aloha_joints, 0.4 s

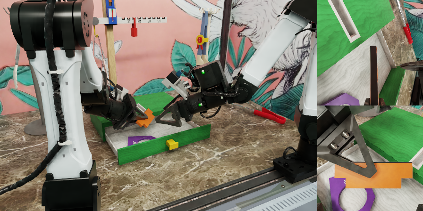R joints 47 93 30 38 -4 1, 278 8 107, 57 70 -42, 76 -65 -5, 93. L joints -18 99 44 8 50 -22, 318 63 88, 18 -87 -46, -37 -49 78, 8. Camera -320 291 410, 84 -37 -38, -40 -91 0
[-0.316, 1.721, 0.766, 0.147, 0.869, -0.385, 0.08, 0.813, 1.616, 0.523, 0.668, -0.070, 0.019, 0.99]

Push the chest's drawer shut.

[-0.316, 1.721, 0.765, 0.140, 0.874, -0.385, 0.00, 0.804, 1.554, 0.478, 0.617, -0.084, 0.001, 1.00]
